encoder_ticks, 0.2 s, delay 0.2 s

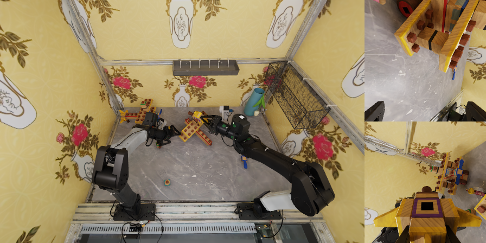R joints 27 79 50 23 -25 68, 361 -42 303, 61 79 -9, 21 -28 -94, 31. L joints -13 94 64 -30 41 -35, 354 117 154, 24 -72 -66, 8 -66 75, 88. Camera -141 58 882, 65 1 -76, 0 -100 -2
2351,2950,2621,2314,1762,2823,31,1906,3117,2781,1712,2509,1654,88

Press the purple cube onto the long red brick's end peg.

2369,2969,2632,2417,1719,2831,0,1867,3108,2663,1974,2452,1780,88
